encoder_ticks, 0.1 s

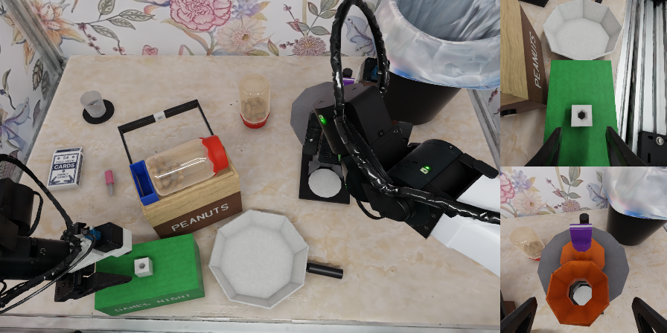R joints 40 80 72 -37 37 33, 347 -142 255, 82 -10 -56, -14 -99 -3, 95. L joints 15 61 44 -77 43 94, 151 224 136, 14 -67 -73, -98 -21 1, 45. Camera 3 -1 710, 51 3 -86, 3 -100 -2
2501,2961,2870,1625,2470,2423,95,2215,2741,2546,1171,2541,3120,45

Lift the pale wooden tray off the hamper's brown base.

2519,2992,2905,1582,2510,2466,95,2215,2740,2546,1172,2552,3119,45
